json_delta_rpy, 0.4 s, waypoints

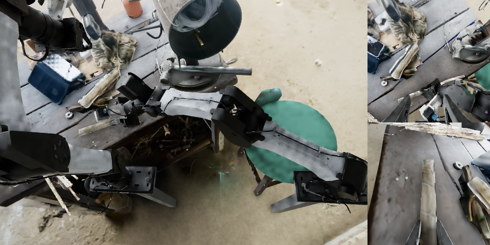R 194 375 32, -16 85 -50, 89 35 30, 20. L 279 354 307, 46 -1 -89, -1 -100 1, 44. Camera -122 -3 708, 41 17 -90, 7 -99 -15

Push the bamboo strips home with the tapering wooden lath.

{"right": {"position": {"x": -8.1, "y": -2.5, "z": -14.9}, "rotation": {"roll": -0.2, "pitch": 2.2, "yaw": 2.3}, "grip": 0.09}, "left": {"position": {"x": 0.1, "y": -0.1, "z": 0.0}, "rotation": {"roll": 0.0, "pitch": -0.1, "yaw": 0.0}, "grip": 0.48}}
